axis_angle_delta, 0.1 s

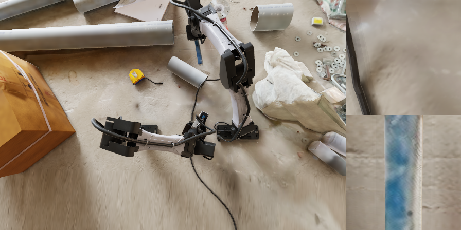R 487 -52 68, 32 2 -95, 13 -99 3, 24. L 38 -55 47, 55 -24 -80, -44 -90 -3, 41. Camera -10 -12 849, 12 10 -99, 1 -100 -10

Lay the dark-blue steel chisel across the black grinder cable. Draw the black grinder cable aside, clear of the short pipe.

right position: 0.0 0.0 -0.3; rotation: -0.73 0.65 0.21 0.6; gripper: 0.0
left position: 3.1 1.9 0.1; rotation: -0.17 -0.18 0.97 9.3; gripper: 4.2
